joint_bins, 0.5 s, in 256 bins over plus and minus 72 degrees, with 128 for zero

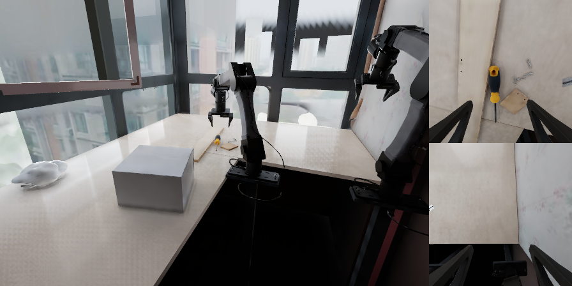R joints 14 77 99 -85 9 15, 272 -183 311, 46 -2 -89, -4 -100 1, 92. L joints 38 116 99 -63 5 21, 344 488 107, 17 5 -98, 29 -96 0, 92. Camera -777 114 446, 88 32 -36, 35 -94 0

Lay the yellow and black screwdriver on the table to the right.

128 128 128 128 128 128 255 128 127 127 129 128 128 255
